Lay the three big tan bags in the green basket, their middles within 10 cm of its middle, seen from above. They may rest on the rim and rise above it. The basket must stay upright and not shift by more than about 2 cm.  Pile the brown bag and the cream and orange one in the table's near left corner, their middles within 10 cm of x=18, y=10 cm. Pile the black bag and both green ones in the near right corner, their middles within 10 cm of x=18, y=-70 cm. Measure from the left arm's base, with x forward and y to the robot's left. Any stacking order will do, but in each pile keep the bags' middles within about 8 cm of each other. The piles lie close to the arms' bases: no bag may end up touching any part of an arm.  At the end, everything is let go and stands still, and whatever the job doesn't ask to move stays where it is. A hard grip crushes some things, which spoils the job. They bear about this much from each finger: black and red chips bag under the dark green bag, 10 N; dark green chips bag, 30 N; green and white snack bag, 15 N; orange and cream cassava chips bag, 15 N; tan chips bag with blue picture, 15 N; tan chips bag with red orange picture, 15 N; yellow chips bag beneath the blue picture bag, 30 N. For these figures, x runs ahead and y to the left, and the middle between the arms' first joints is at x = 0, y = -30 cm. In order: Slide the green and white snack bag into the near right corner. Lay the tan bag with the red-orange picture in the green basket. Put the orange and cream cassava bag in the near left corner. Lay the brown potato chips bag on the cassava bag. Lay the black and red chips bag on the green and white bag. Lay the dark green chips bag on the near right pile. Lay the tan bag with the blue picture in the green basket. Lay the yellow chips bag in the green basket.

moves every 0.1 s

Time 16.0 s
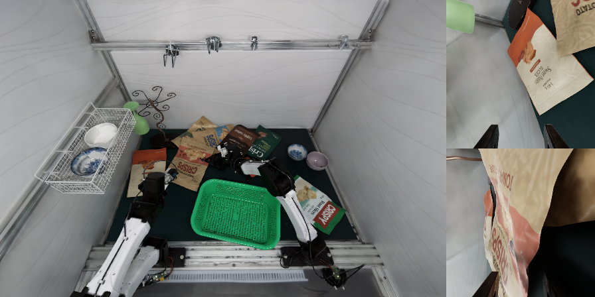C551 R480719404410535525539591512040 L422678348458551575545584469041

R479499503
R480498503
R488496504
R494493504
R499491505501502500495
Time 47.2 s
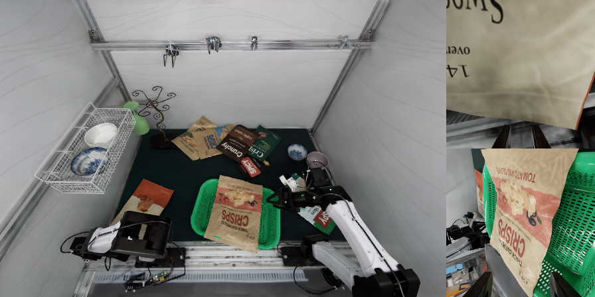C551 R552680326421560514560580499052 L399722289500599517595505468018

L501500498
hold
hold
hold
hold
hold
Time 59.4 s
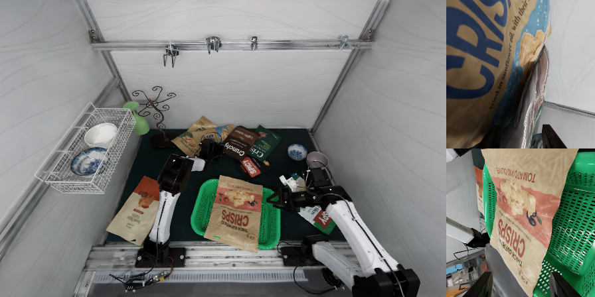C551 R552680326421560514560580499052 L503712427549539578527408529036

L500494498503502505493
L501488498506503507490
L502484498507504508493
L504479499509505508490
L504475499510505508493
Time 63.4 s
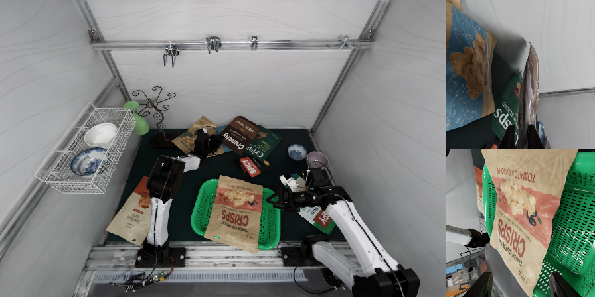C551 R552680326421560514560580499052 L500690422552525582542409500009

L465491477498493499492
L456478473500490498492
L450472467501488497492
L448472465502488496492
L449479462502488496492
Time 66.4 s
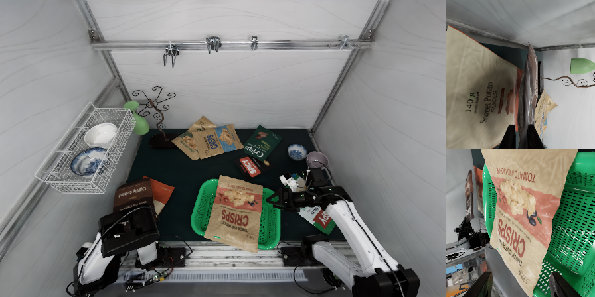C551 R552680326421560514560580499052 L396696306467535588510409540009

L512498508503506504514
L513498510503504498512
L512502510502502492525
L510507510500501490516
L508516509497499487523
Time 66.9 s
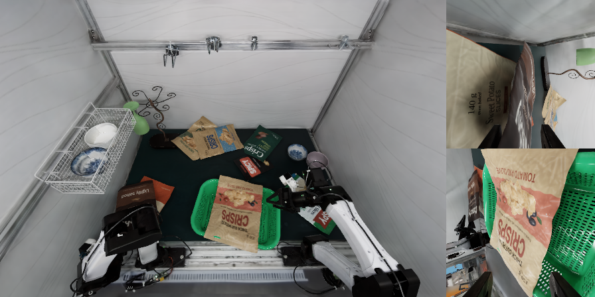C551 R552680326421560514560580499052 L398698308468536588518412543039

L507524508495498484515
L506531505493497483508
L504535503493496483500
L505526492493495485500
L507515483493495486500
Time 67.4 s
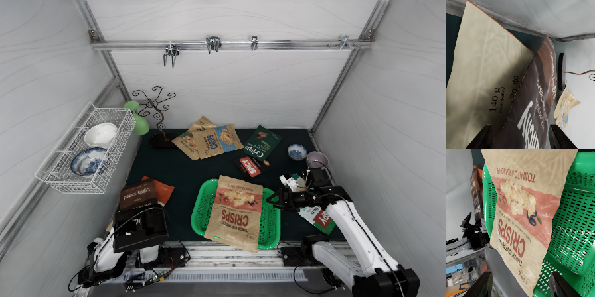C551 R552680326421560514560580499052 L398708308471549582508416553050

L511504472496496488500
L517496468499500490500
L520481474502503492500
L523468486504507494500
L520455496505508494500
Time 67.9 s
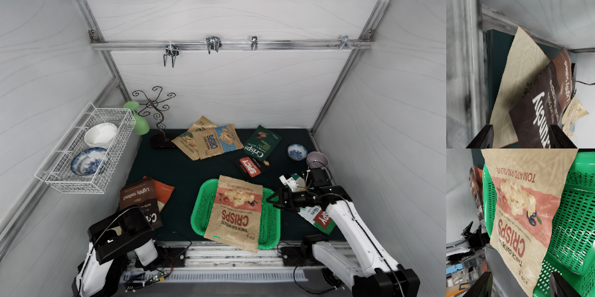C551 R552680326421560514560580499052 L398706293466556575502420560050

L518448502507507492500
L517459507508505491500
L518472512510504490500
L518484514511503489500
L514487512509502490500
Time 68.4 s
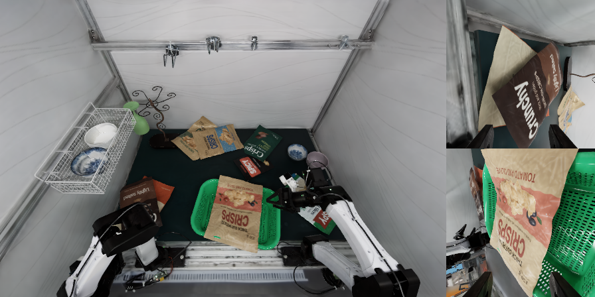C551 R552680326421560514560580499052 L399697291469557576505421561050

L512489510508501491500
L510489509508501492500
L509490508507500493500
L507491507506500494500
L506493506505500495500
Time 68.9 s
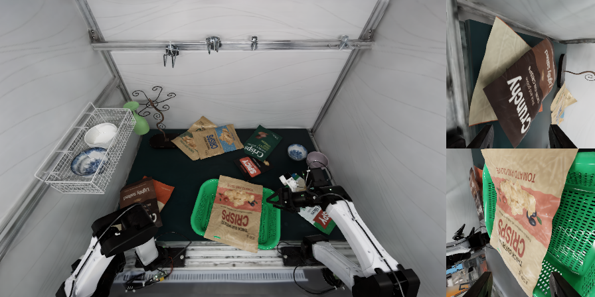C551 R552680326421560514560580499052 L401695293473555579502418557050

L504495504504500497500
L502497503502500498500
hold
hold
hold
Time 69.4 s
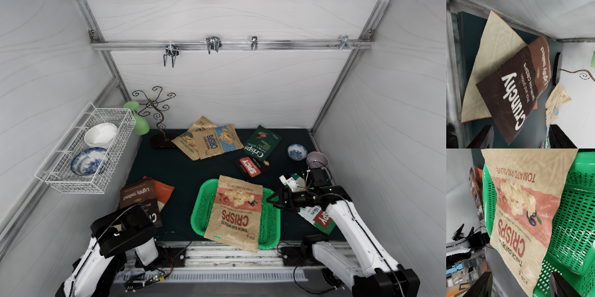C551 R552680326421560514560580499052 L402694294474553581499416555050

hold
R505497503508499498500 L507505512502507499500
R509494507515498497500 L514509525504515497500
R514490512526496494500 L526513543506525495500
R518488515534495491500 L534515553507531494500
R521485518541493486500 L540514560507534495500
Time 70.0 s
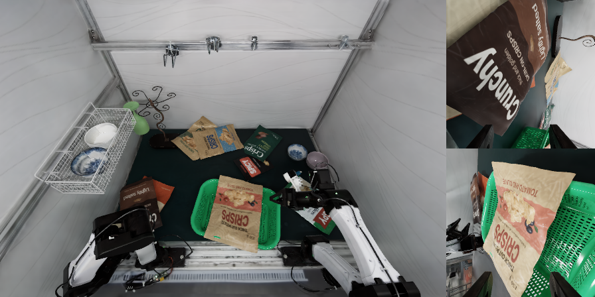C551 R556677328424559526564575518052 L412697307505550587511414549050

R523484521545492482500 L540511564507534497500
R524484522546492478500 L541508566507532498500
R525483523547492475500 L539505567507529499500
R526483523546492471495 L537503568508525499500
R526484524545493469495 L537501571508523497500
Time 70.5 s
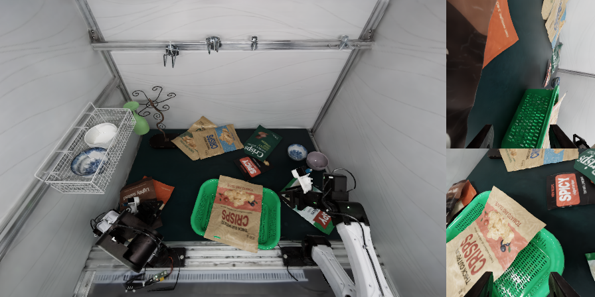C551 R564668334436556552576535556049 L434701331555547569534412533050

R527484524543494466495 L539500572508522496500
R528484524541495464500 L540498574509521496500
R529483524539496461500 L543497574509521496500
R530483524537497459500 L545492576512521498500
R531483524535499457500 L551491574514521498500
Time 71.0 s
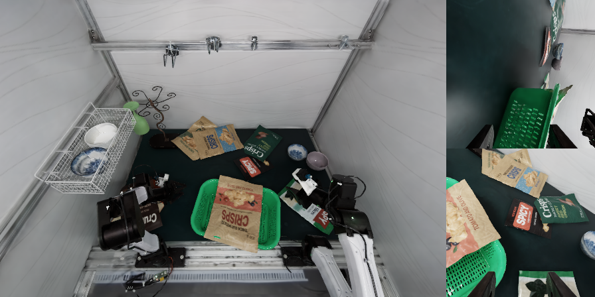C551 R572661339454550574572472563046 L456704354580543542539410519050

R532482524533500455500 L556493569513521497500
R532480524531501454500 L561497561511519496500
R532479524530502453500 L565500556510519495500
R530479522526503454495 L568502549508517494500
R528479521523504456495 L570505546507516493500
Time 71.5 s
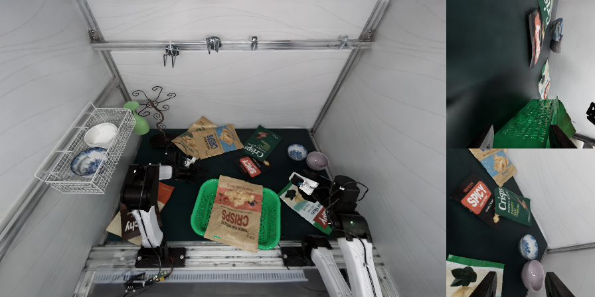C551 R580657345479541588542422547043 L482707375590539519539408503050

R526479519520505462500 L572508540504513493500
R524481517517505466500 L573510536503512493500
R518485512512505477500 L569511530502509493500
R511487508509503486500 L563511526501507493500
R506490506506502493500 L548509520501504494500
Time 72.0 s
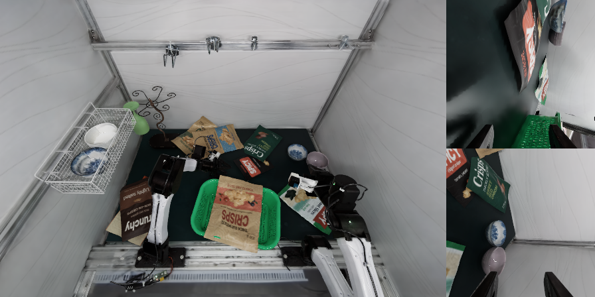C551 R585653348493534594515407535041 L510714385594535503535406501050

R504493505505502496500 L537506517501502495500
R504494504504502498500 L521501512503500496500
R503495504504502499500 L511499511504499496500
R502496503503501499500 L504499510505499497500
R501497502 L503500509506499497500
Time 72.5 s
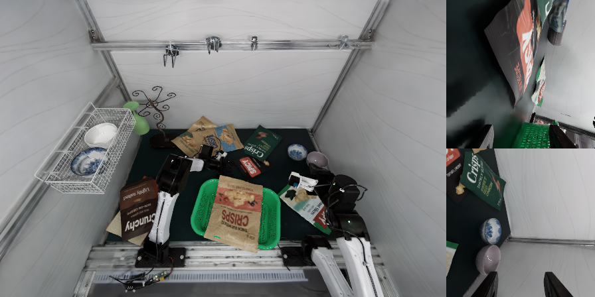C551 R586652349495531595513406531041 L518715386594533500533406504050

R500498501 L502500508506499497500
L502501508506499498500
L502501506506500498500
L501500505505500498500
L501499504504500499500
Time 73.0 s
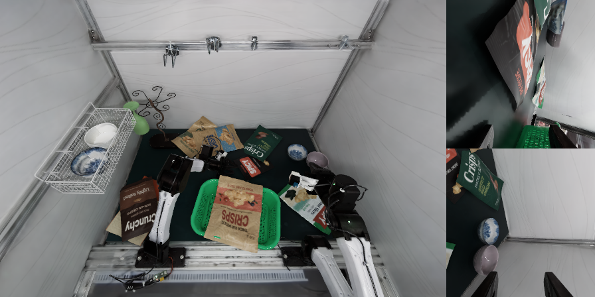C551 R586652349495530595513406530041 L518716388595532502532405501050

L500497503503500499500
L500498502
hold
hold
hold
L503508501
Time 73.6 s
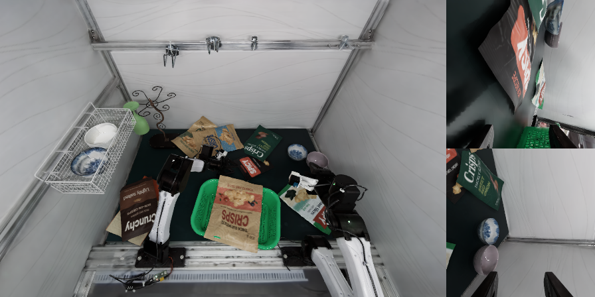C551 R586652349495530595513406530041 L518715388595531502531405499050

L507516502
L510516503
L512512503
L512511503498499502500
L514511503497499503500
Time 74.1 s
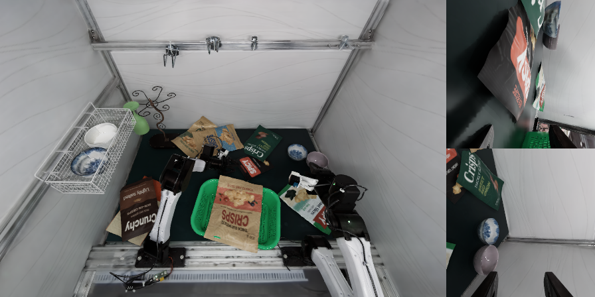C551 R586652349495530595513406530041 L521716391596529503529404496050

L516510502497499503500
L516509502496498503500
L516508502495498503500
L515507503496498503500
L515507503496499502500
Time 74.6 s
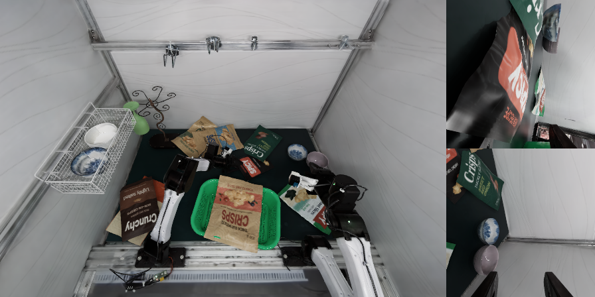C551 R586652349495530595513406530041 L526716394596529504529404495050

L514506502496499502500
L510501500494499501500
L507496499493498500500
L507492499492498498495
L507490501491498496495
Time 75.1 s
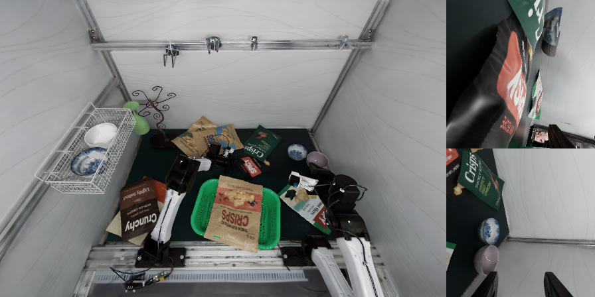C551 R586652349495530595513406531041 L529716395596529504529404501047

L510487503493498494495
L512486503493499494495
L513487502495500494495
L514488500497501495495
L514490499499502497495
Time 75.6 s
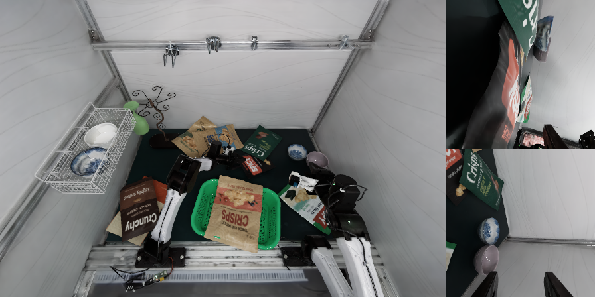C551 R586652349495530595513406531041 L531712397597524505524403508039

L514491499499502498495
L512492499499502499495
L509495497499502500495
L507498496498501500495
L505501496498501501495
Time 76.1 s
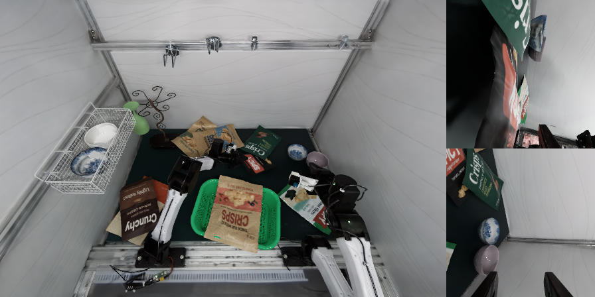C551 R586652349495530595513406531041 L534710398597523505522403507030

L504501496498501501495
L504501496498501501495
L504500496498501501495
L504500496499501501495
L504500497499501501495
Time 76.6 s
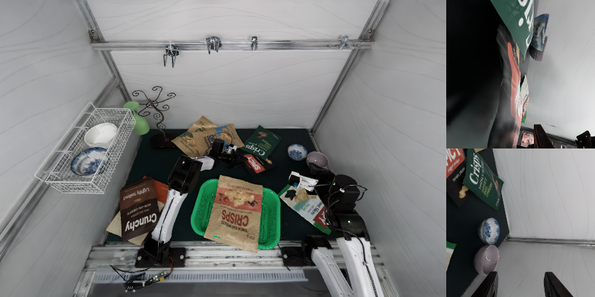C551 R586652349495530595513406531041 L535710397597524504523403509021

L503499498500501500495
L501499500500500500495
L500499501501500500495
L499500501501500500495
L499500501501500500495
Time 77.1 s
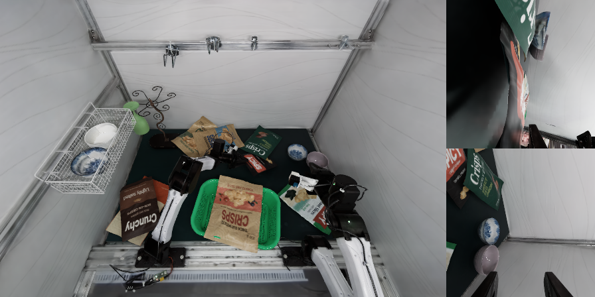C551 R586652349495530595513406531041 L535710397597524503523403509012

L499499501501500500495
hold
hold
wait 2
L497496499
L494493498
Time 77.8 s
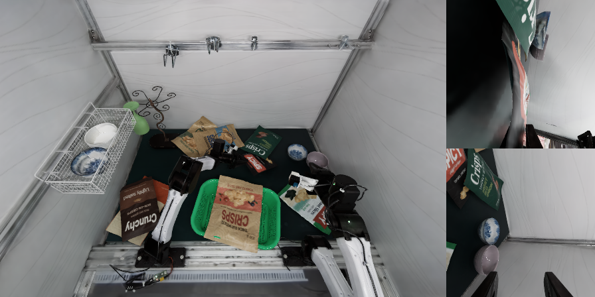C551 R586652349495530595513406531041 L535710397597524503524403508008

L495493497
L497493496
L497493496
L497493496
L497493496
L497493496
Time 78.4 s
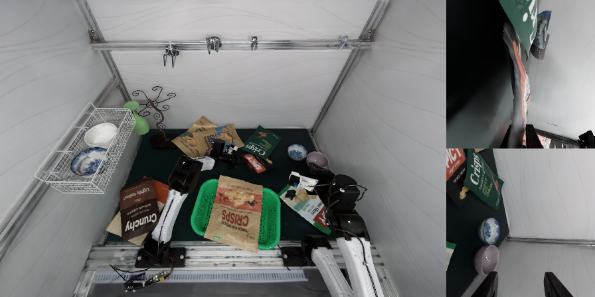C551 R586652349495530595513406531041 L535711396597524503524403508008

L497491497
L498490499
L499490500
L499492501
L499494501
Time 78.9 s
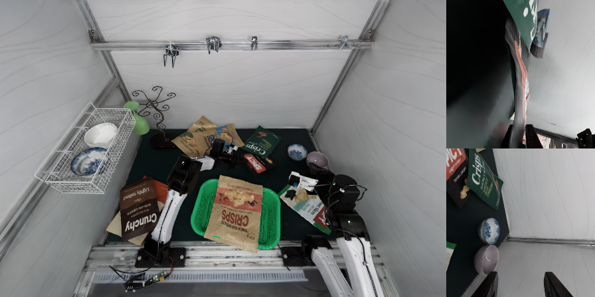C551 R586652349495530595513406531041 L535709396597524503524403508007

L499498501
hold
hold
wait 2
L496499497498499501500
L492497493497498502500
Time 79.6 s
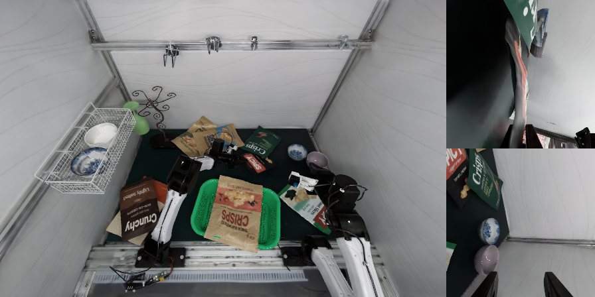C551 R586652349495530595513406531041 L534709395597524502524403509007

L485493487494497504500
L481489485493496506500
L475483485492494508500
L472482485490493511500
L471483488490492512500
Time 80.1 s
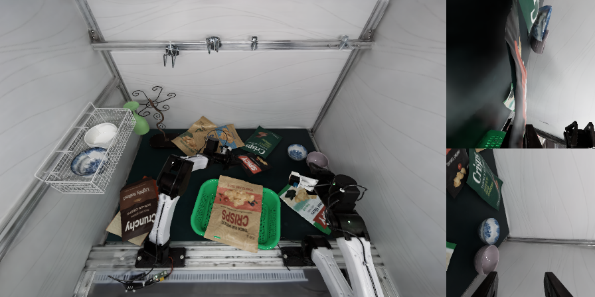C551 R586652349495530595513406531041 L525700389595531505529407520007

L473486490489492512500
L478493492489493512500
L481500494489494511500
L497497497492495509500
L511490501497496507500
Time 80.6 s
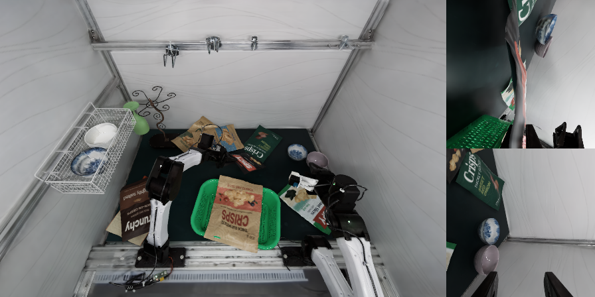C551 R586652349495530595513406531041 L518693387591541508536412532007

L528475495502495505500
L539463487505493503500
L547459471506491501500
L547462463508488499500
L542475460507485499500
